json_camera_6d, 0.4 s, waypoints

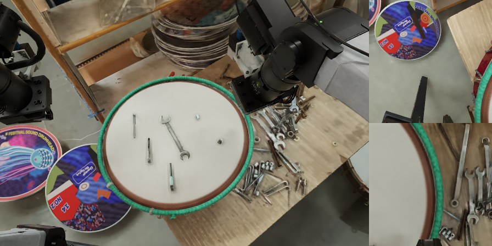R 130 -47 538, -10 19 98, 92 -37 16, 8. L -282 -15 519, 3 33 94, 98 -19 4, 21. Camera 655, -8 -54 -84
{"right": {"position": [0.130, -0.047, 0.538], "rotation": [-0.390, -0.910, 0.142, 0.916, -0.367, 0.164], "gripper": 0.008}, "left": {"position": [-0.282, -0.015, 0.519], "rotation": [-0.194, -0.923, 0.332, 0.981, -0.192, 0.041], "gripper": 0.021}}

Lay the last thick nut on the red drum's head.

{"right": {"position": [0.023, -0.077, 0.584], "rotation": [-0.498, -0.865, 0.064, 0.848, -0.471, 0.243], "gripper": 0.002}, "left": {"position": [-0.282, -0.015, 0.519], "rotation": [-0.193, -0.923, 0.332, 0.981, -0.190, 0.042], "gripper": 0.020}}
